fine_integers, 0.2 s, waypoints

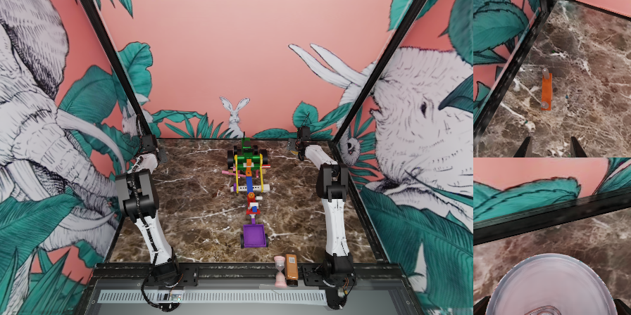R 659 -313 45, 68 -19 -70, -28 -96 -1, 90. L 516 475 93, 58 30 -75, 41 -91 -4, 29. Camera -118 71 880, 63 -2 -77, 0 -100 2
65858,-31281,4494,27803,-4031,11623,9041,51585,47489,9333,-27182,-5668,-10038,2943

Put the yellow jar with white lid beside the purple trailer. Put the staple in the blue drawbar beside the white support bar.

65862,-31276,4500,27814,-4024,11610,9114,54440,48804,9615,-27223,-5544,-11063,2982
